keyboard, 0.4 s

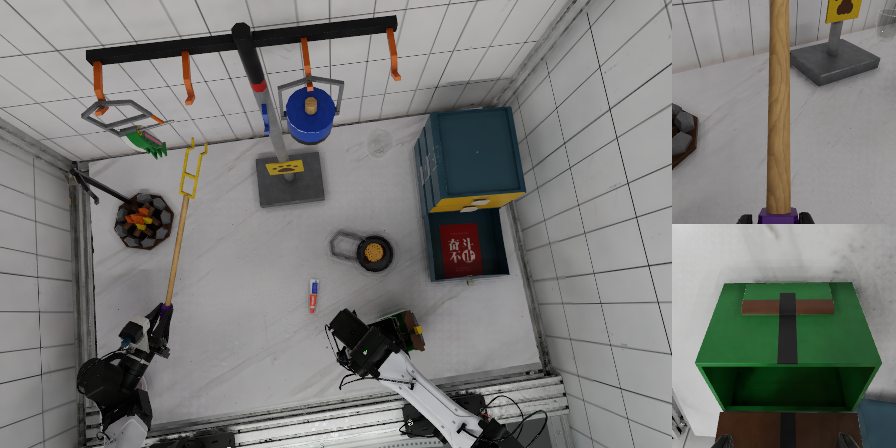R 138 1052 -61, 35 93 11, -32 1 95, 50. L -382 1029 -1, 37 27 89, 93 -2 -38, 20. Camera 1164, 0 98 19, 100 0 0

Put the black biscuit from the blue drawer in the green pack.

R> a1 x1 L> x11
